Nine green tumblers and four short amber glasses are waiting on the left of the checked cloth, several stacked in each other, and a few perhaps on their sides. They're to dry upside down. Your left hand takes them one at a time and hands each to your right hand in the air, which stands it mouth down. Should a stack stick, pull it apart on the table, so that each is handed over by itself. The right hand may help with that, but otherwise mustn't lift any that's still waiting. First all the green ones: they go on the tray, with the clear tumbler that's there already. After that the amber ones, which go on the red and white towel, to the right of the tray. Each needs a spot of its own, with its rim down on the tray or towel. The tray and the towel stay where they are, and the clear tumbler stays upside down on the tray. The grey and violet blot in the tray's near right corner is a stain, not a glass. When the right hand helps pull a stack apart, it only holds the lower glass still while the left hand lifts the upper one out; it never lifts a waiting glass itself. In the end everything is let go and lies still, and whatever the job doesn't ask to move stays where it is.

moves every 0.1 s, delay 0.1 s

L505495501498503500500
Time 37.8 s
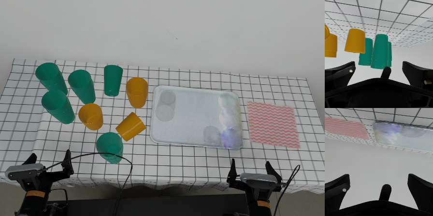C563 R585672292515534593402518509100 L426677296493537593401508489100

L511491502496507500500
L519483504494512500500
L525477506492516500500
L530473507490518500500
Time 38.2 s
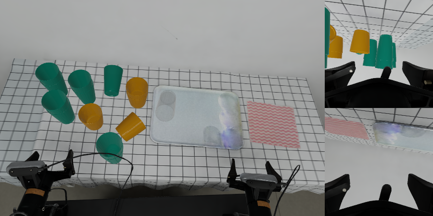C563 R585672292515534593402518509100 L431674297503542591400508499100

L533473508489519500500
L536475508489519501500
L538477509489519501500
L528484506492513501500
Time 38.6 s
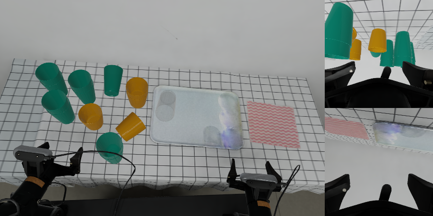C563 R585672292515534593402518509100 L442665299521553582402508520100

L530486505492512501500
L534487505491512502500
L530488506492510502500
L531489506493508504500
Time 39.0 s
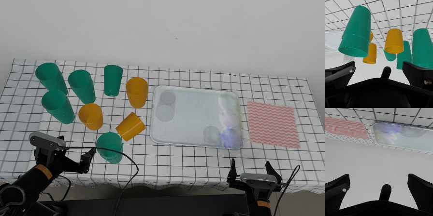C563 R585672292515534593402518509100 L453661300533561572407509535100

L534490506492509505500
L534491505492509504500
L531493504493508507500
L529497501493507508500
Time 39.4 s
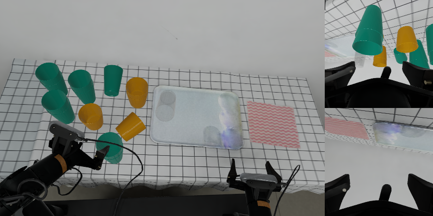C563 R585672292515534593402518509100 L464658301536569562410507544100

L524499500493505507500
L514504502496502506500
L508508502497501505500
L504509502499500504500
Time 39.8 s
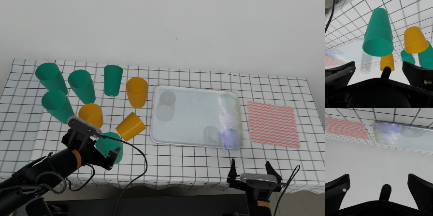C563 R585672292515534593402518509100 L470660301533576556412503548100

L503508503
L502509503
L502510502
L503510502
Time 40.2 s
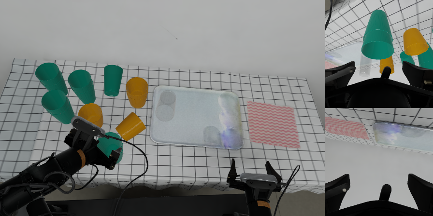C563 R585672292515534593402518509100 L470662301531577556412502547100

L503510502
L503507502
L503504502
L502502502
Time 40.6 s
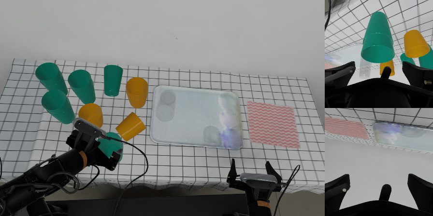C563 R585672292515534593402518509100 L470664302531577556412501547100

L502502502
L502502502
L502501502
L502502501
